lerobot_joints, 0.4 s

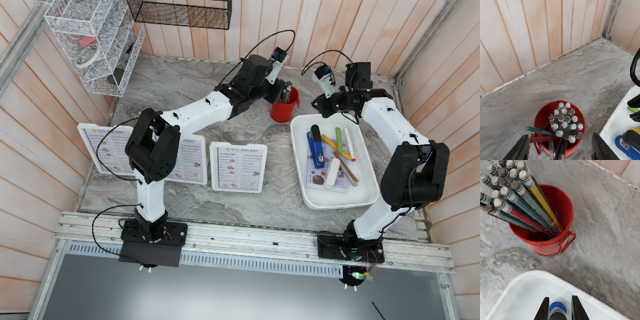R joints 9 97 77 -31 -19 -23, 434 -179 169, 52 43 -74, 63 -78 -1, 18. L joints -37 108 86 -3 0 0, 453 -45 237, 72 -55 -42, -61 -79 0, 49. Camera -188 38 921, 46 2 -89, 8 -100 2
{"right_j1.pos": 9.1, "right_j2.pos": 97.3, "right_j3.pos": 76.7, "right_j4.pos": -31.1, "right_j5.pos": -19.3, "right_j6.pos": -23.2, "right_grip.pos": 19, "left_j1.pos": -37.2, "left_j2.pos": 107.6, "left_j3.pos": 86.2, "left_j4.pos": -3.0, "left_j5.pos": 0.1, "left_j6.pos": -0.3, "left_grip.pos": 52}

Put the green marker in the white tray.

{"right_j1.pos": 9.1, "right_j2.pos": 97.3, "right_j3.pos": 76.7, "right_j4.pos": -31.1, "right_j5.pos": -19.3, "right_j6.pos": -23.2, "right_grip.pos": 19, "left_j1.pos": -37.2, "left_j2.pos": 107.8, "left_j3.pos": 86.4, "left_j4.pos": -3.1, "left_j5.pos": 0.1, "left_j6.pos": -0.2, "left_grip.pos": 54}
